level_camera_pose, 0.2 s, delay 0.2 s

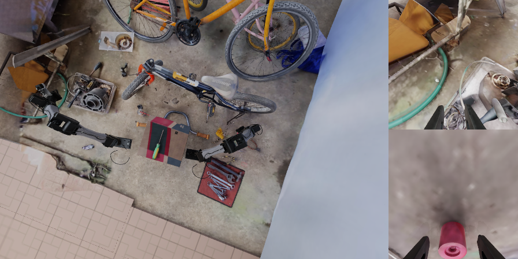R 411 1414 74, 1 100 1, 50 0 -87, 59. L -1053 1212 384, -31 57 76, 92 -1 39, 26. Camera 1445, 1 100 8, 100 -1 0
R603853269501600501550500413059 L237803346469557576592499539026

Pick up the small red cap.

R600855267499600500551501414059 L237803346469557576592499539027
